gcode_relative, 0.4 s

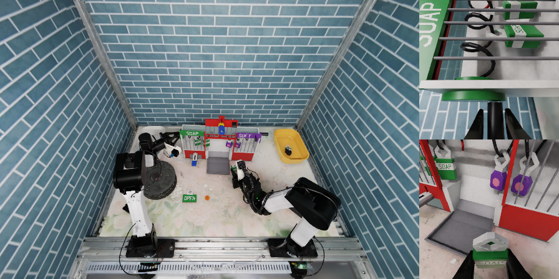R 340 -85 97, 92 27 -28, 30 -95 6, 35. L 517 228 162, 61 -79 -2, -3 0 -100, 25. Camera -126 60 893, 64 -1 -77, 0 -100 1

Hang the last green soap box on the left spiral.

T1 G91 G1 X23.5 Y38.0 Z16.5 A2.1 B-5.6 C-2.2 S0.0
T2 G91 G1 X-0.1 Y-1.0 Z0.0 A0.0 B0.0 C0.0 S25.0
